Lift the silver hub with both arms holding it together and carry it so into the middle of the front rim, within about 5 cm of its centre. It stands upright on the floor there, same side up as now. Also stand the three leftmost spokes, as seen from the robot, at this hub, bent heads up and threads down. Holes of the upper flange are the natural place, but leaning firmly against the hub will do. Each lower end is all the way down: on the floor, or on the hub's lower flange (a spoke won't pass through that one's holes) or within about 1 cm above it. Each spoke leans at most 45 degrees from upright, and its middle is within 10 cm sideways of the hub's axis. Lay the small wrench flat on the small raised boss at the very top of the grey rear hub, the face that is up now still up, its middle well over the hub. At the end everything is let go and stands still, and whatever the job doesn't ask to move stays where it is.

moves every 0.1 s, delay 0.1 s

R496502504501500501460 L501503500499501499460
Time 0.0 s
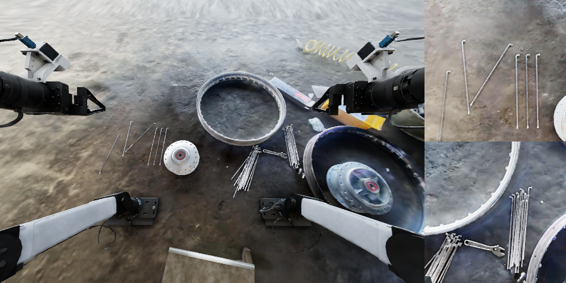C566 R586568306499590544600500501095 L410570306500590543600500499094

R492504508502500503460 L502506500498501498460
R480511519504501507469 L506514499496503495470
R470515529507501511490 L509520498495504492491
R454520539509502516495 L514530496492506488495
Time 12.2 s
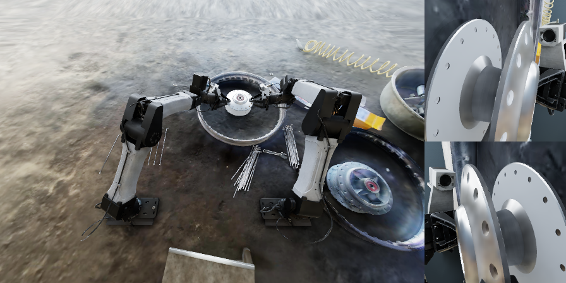C566 R551626366408535517534594493015 L526626364592537516536407509012

R501497499 L501504501
R500497499 L500504502
R500498499 L500504502
R500498499 L499504502
R500498499 L499504502
R500498499 L499504502
R500498499499500500526 L499504502499498501529
R500498499499500500526 L499504501499499501529
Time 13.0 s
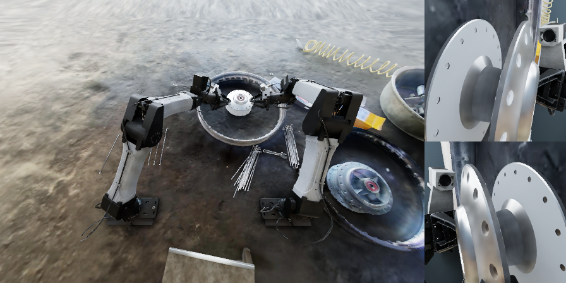C566 R552626365408536518535593492017 L526626365592537516536407508015

R499498500500500502521 L498503501498499500522
R497500503503499505500 L493495502496501498500
R497503503503498505500 L491492503496501497500
R497503503503498505500 L493492501496501497500
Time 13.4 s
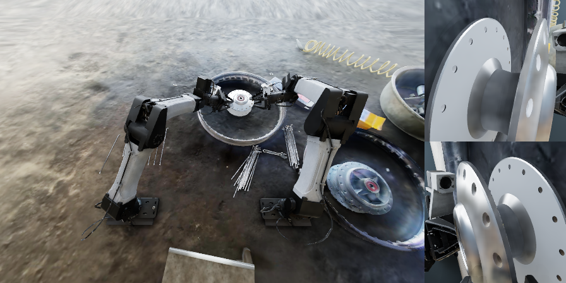C566 R552624364410541517539591488039 L528629364590540518539408507040

R500501502503498505500 L490491501497501497500
R504502501502499505500 L489489500498501497500
R512499498501499503500 L484482497
R518494495 L479476492
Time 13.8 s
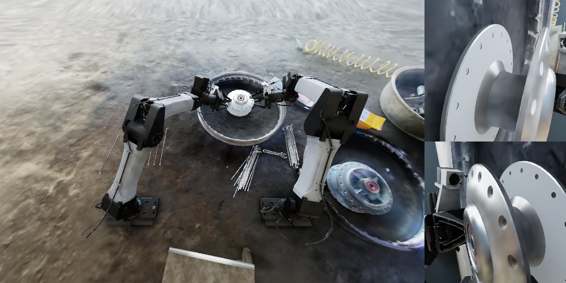C566 R552622365409538518537592492039 L525629365590540517538408510040

R527478494503500502500 L473458490503500497500
R533466492505502502500 L469441491507499497500
R529455491511502500500 L465425496513498497500
R523446492516501498500 L464415500517497498500
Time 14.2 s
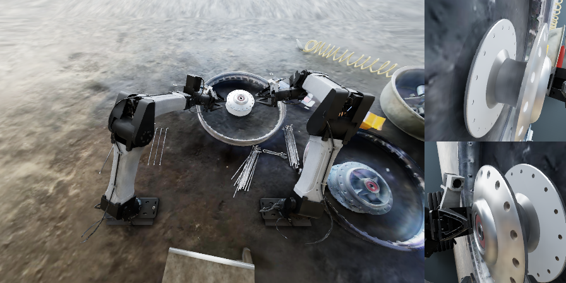C566 R560618365410538520538592495039 L516625363590541518539409514040

R513447493524499495500 L453425503519494503500
R509457493529499493500 L443443504518492508500
R505479492532498491500 L430466504516489514500
R505496496535497489500 L422480504515487518500
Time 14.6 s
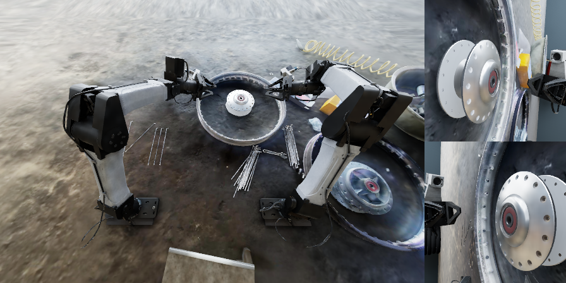C566 R565604362412537528542590513039 L501605365587539531540408502040

R505502498539497487500 L418488498514486522500
R506502498541497485500 L418489493513487524500
R507498495543498484500 L419488486513489525500
R508493494546499482500 L420488481512490526500
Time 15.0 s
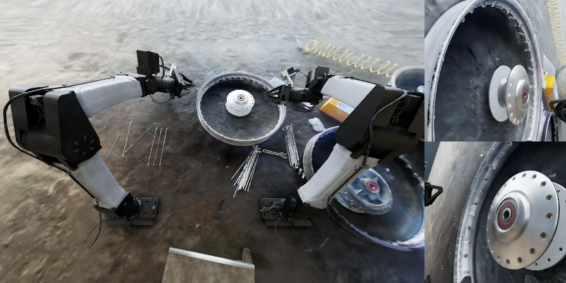C566 R564607357414536535548579539039 L474603366572551547557418501040

R507492491546499482500 L420492474510491527500
R506492488546500481500 L421495469508492529500
R505491485545500481500 L423499462505493530500
R504491482545501480500 L424501457503494530500
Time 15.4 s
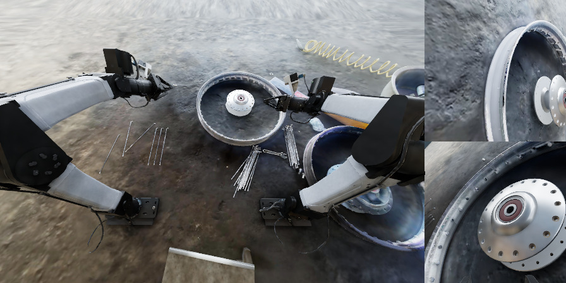C566 R563608349417532546556552564039 L448603360552563558575434504040

R504489484541502482500 L428504449500495530500
R504488485538502483500 L430506445498496530500
R505488492531503486500 L435508439496498530500
R506489496524503489500 L438509435494499530500
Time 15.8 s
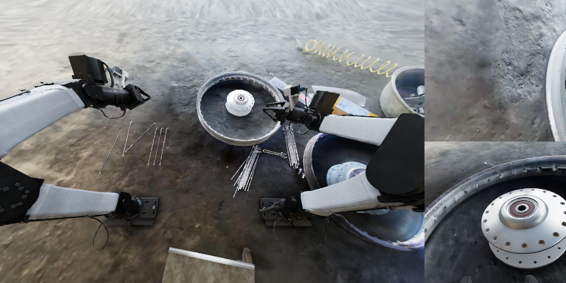C566 R562608340420526554560521577039 L425604345529574560589456511040

R507491502517503492500 L444512430491500530500
R507493504511503494500 L448513427489501529500
R507496504507503496500 L454515424486503527500
R506497503505503497500 L457517422484503526500
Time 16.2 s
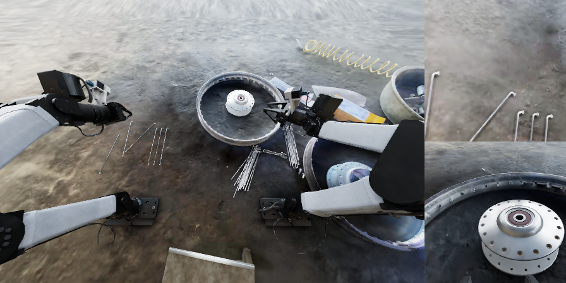C566 R562606340422523558560507579039 L406608325507584554597482516040

R506498502504503497500 L466521426481504522500
R506499502503503497500 L473526430480505518500
R505499501502503498500 L481528445480505512500
R503500501501502499500 L487528457481505508500
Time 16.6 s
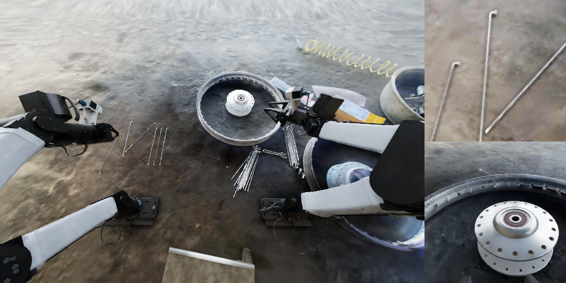C566 R563606340423522559562503579039 L395614304491591540599503516040

L494522474486505505500
L497518484489504502500
L499512489493502501500
L499507492496501501500
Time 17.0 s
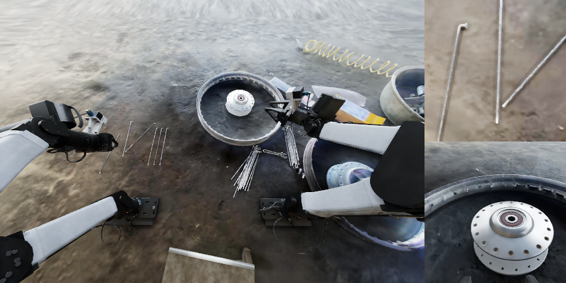C566 R563605340424523561563501578039 L393621297489596527599508511040

L500502494
L500502494
L500502494
L500502494
L501501495
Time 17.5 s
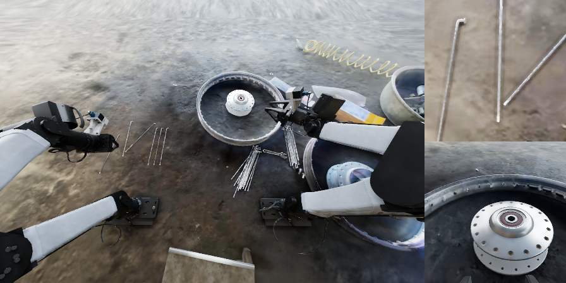C566 R563605340424523561563501578039 L392622297489596525599509510040

L500500496
L500498498
L500498499
hold
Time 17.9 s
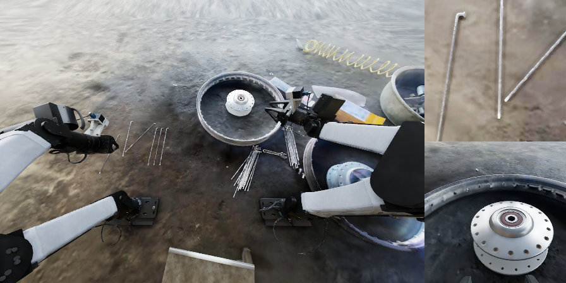C566 R563605340424523561563501578039 L392622296488596525599510510040

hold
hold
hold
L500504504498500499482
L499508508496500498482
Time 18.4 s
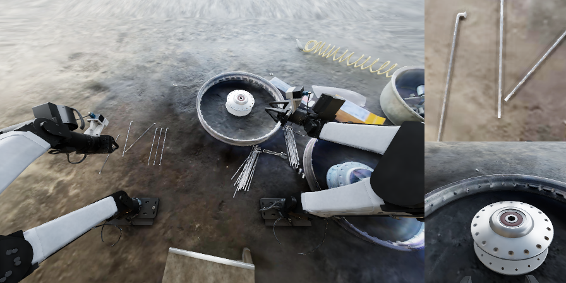C566 R563605340424523561563502578039 L392622296488596525599510510036

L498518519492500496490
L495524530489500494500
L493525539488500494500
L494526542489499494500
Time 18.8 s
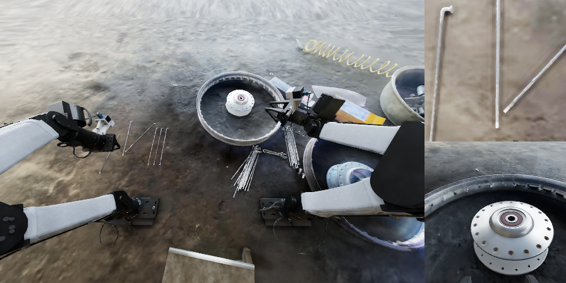C566 R563605340424523561563502578039 L391629299493599513600506508022

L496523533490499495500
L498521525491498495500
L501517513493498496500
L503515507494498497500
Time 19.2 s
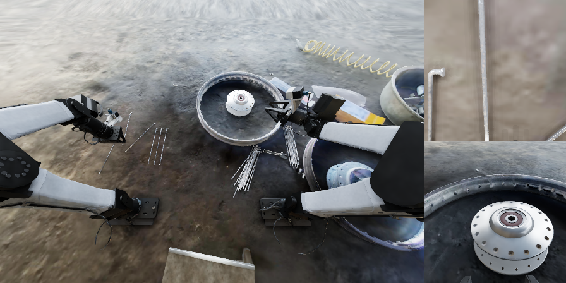C566 R563605340424523561563502578039 L389637309498600503600501507022

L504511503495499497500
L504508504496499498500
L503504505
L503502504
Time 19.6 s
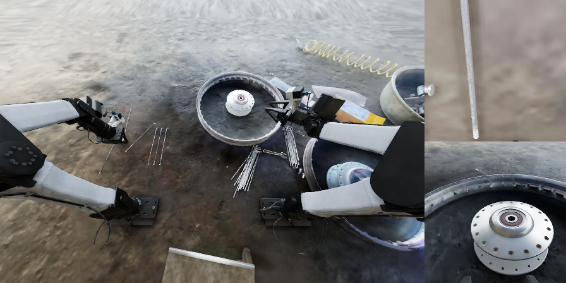C566 R563605340424523561563502578039 L389640309500600498600500508022

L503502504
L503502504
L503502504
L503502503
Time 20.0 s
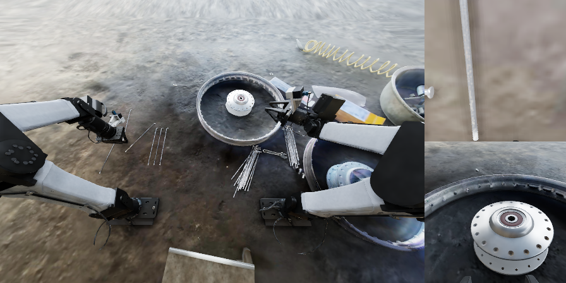C566 R563605340424523561563502578039 L389640310500600498600500508022

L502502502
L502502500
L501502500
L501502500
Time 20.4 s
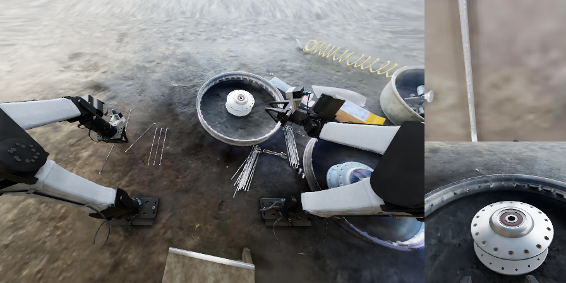C566 R563605340424523561563502578039 L389640310500600497600500509022

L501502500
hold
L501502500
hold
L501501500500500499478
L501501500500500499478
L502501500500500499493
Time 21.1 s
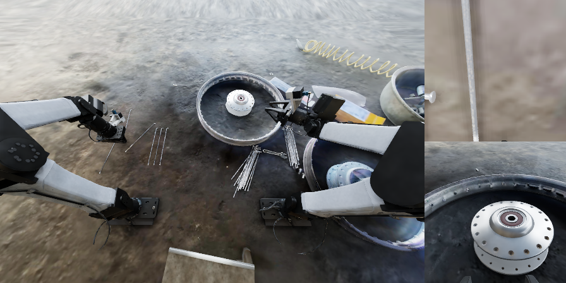C566 R563605340424523561563502578039 L389641310500600497600501509003

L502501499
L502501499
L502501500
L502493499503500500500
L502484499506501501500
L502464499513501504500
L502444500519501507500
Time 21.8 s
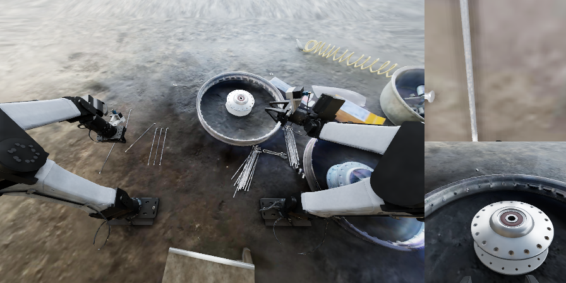C566 R563605340424523561563502578039 L390640310500600498600500509000

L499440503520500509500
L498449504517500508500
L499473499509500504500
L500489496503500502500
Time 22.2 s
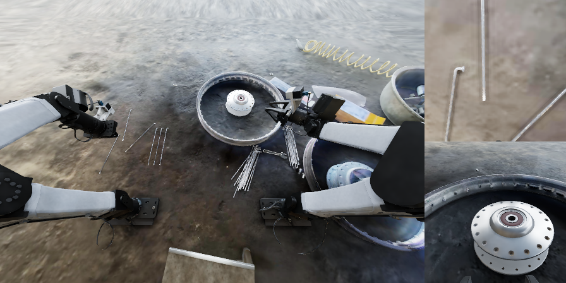C566 R563605340424523561563502578039 L390624312493598516599506509000

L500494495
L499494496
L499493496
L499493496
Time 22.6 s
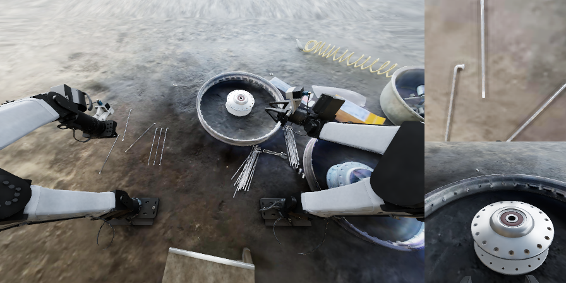C566 R563605340424523561563502578039 L390624311493598516599506509000

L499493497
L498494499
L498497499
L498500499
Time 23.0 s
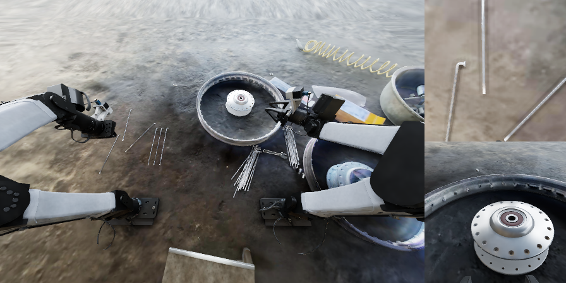C566 R563606340424523561563502578039 L390622310492598518599506509000

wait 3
L498502504500500500522
L497505508499500499522
L494513520496500498516
L490520531494500497500
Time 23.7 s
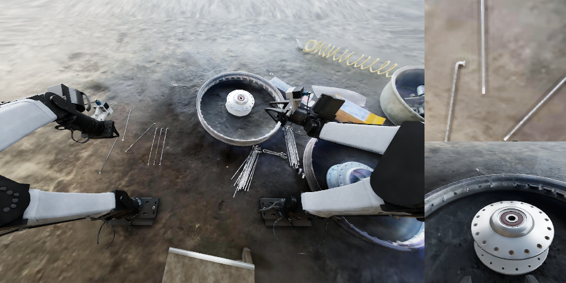C566 R563606340424523561563502578039 L390623310493598517599506509021

L487524541492500497500
L487524542492500496500
L489523540492500496500
L491524535491500496500
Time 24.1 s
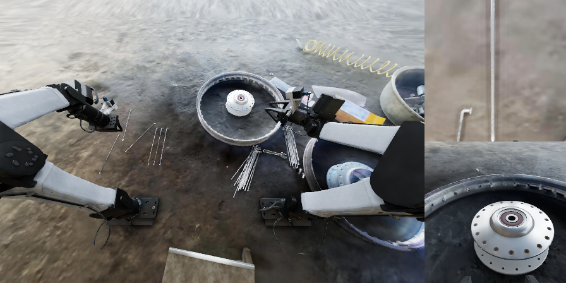C566 R563606340424523561563502578039 L386630321495599510600504509022

L496523523491500496500
L499522515491500496500
L502519505492500497500
L503517502494499497500
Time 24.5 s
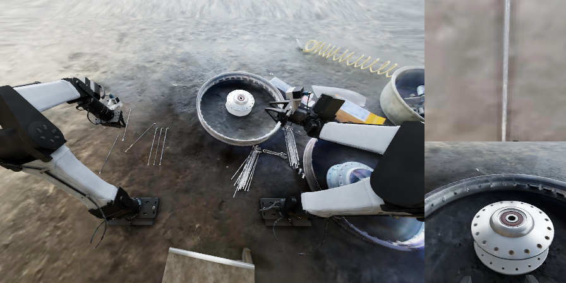C566 R563606340424523561563502578039 L383637331499600503600501508022

L503514500495499498500
L503512500496499498500
L502509502497499499500
L502507502
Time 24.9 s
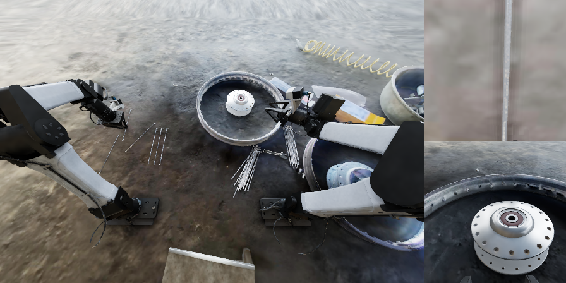C566 R563606340424523561563502578039 L383640331500600499600500508022

L502506503
L502506503
L502506503
L502505501
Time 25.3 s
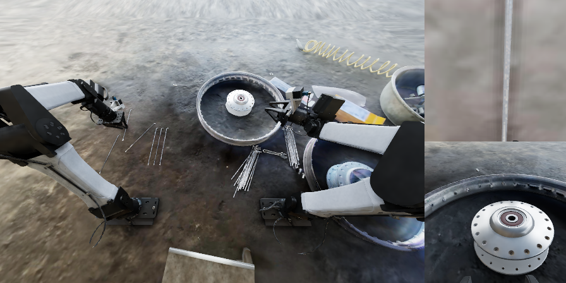C566 R563606340424523561563502578039 L383640331500600499600500508022

L502504500
L502504499
L501504499
L501504499
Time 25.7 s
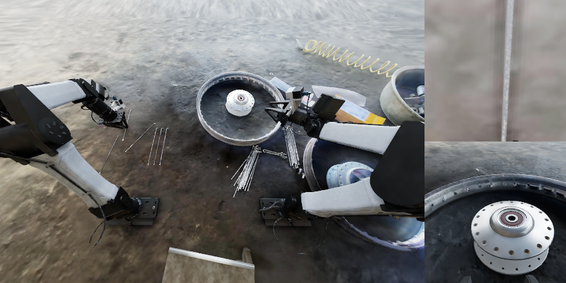C566 R563606340424523561563502578039 L383641331500600498600500509022

L501504499
L501504499
L501504499499501499478
L501504499499501499478
L502504499499501499493
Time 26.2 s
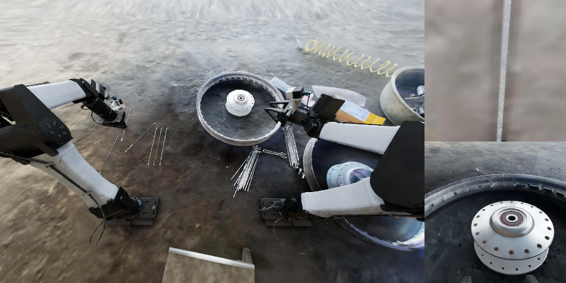C566 R563606340424523561563502578039 L383641331499600498600501509005

L503504499
L503504499
L503504499
L503495499502501499499
L503487499504501500499
L503467499509501502499
L503447499513501504499
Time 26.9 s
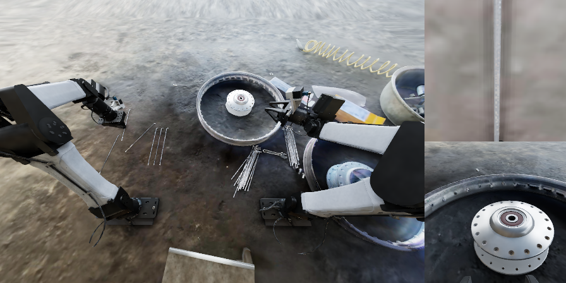C566 R563606340424523561563502578039 L383640331499600498600501509002

L502440500515501505499
L499439504516500506499
L499458502511500504499
L500476499506500502499
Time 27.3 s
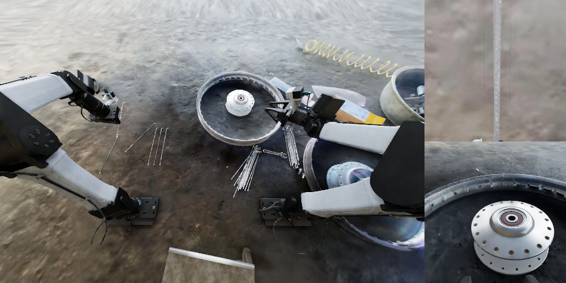C566 R563606340424523561563502578039 L383628332495599509600504509002

L501486498503500501499
L501487498503500501499
L501487498503500501499
L500487498503500501499
L500487499504500501499
L499487500504500501499
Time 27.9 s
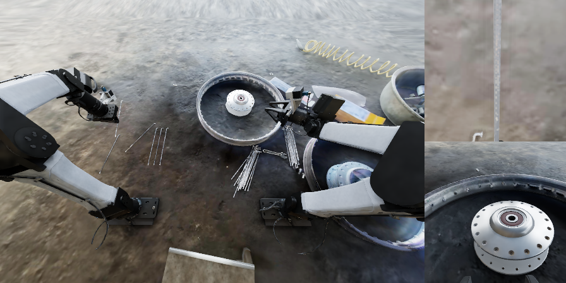C566 R563606340424523561563502578039 L383626331495599510600504508002

L499491501
L499497501
hold
L499502500
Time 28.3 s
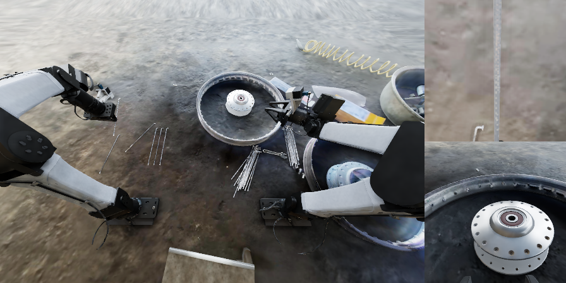C566 R563606340424523561563502578039 L384623331494599513600505509002

L499502500
L499502499
L500502499
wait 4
L502498505501501500499
L505496510502501500499
L512489524507502501499
L518482538511503502499
L529472556517504502499
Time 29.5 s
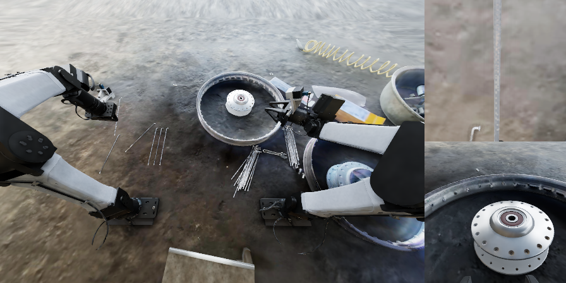C566 R563606340424523561563502578039 L386622333494599514600505507002

L534466568521504502499
L539466572523504501499
L543469571523504500499
L547470567523504498499
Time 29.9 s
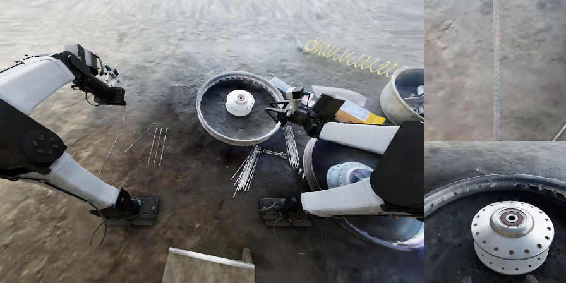C566 R563606340424523561563502578039 L398612350494594533600506500002

L550469566524504497499
L554467564525504495499
L557465562525504494499
L561465558525505493499
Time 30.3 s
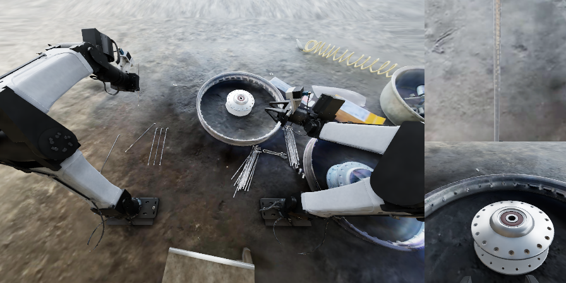C566 R563606340424523561563502578039 L415604366500586551600504494002

L564464556525505492499
L568464551525506490499
L570464548525506489499
L573464542526506488499
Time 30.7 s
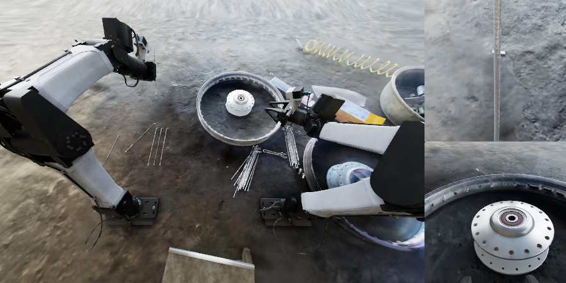C566 R563606340424523561563502578039 L436597378510575566599499486002

L576464538526507487499
L579465532526507485499
L581468527525508484499
L582475519524509482499
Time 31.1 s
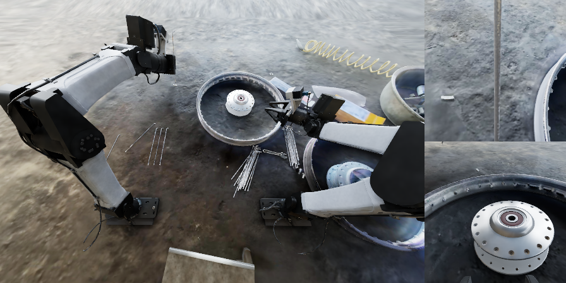C566 R563606340424523561563502578039 L460589385524559577597492476002

L583482513523509482499
L583489505521510480499
L584489501521511479499
L582489494521511478499
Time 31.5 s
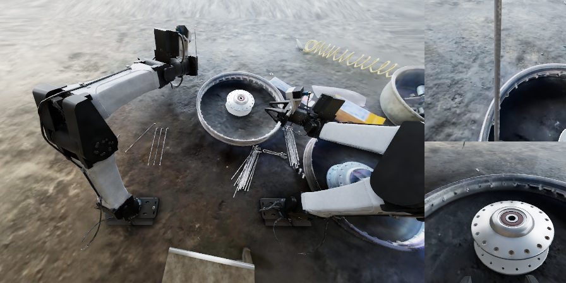C566 R563606340424523561563502578039 L487588385541541581591482463002

L580486489522511477499
L572488487520510478499
L564490488518509479499
L547496496515507483499
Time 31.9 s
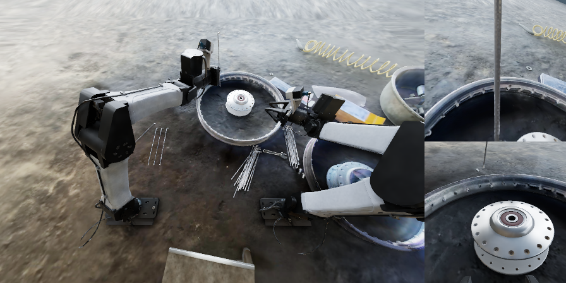C566 R563606340424523561563502578039 L512590379557522579582473449002

L533503503513504486499
L520507510510502490499
L514505513509501492499
L509496514509500492499
